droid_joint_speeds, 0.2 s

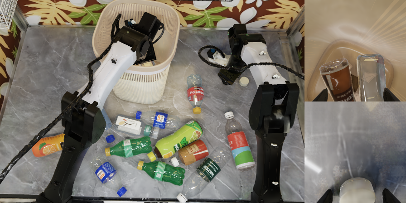R joints 5 144 126 -67 4 -46, 504 -282 17, 8 -8 -99, 74 -66 12, 59. L joints -29 143 144 -69 -14 -42, 519 76 122, 44 6 -90, 27 -96 7, 69. Camera -20 20 912, 42 0 -91, 2 -100 1

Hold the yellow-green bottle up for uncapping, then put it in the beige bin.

[0.00, -0.01, 0.19, -0.34, 0.00, 0.00, 0.38, 0.13, -0.38, -0.09, 0.13, 0.54, 0.65, 0.26]
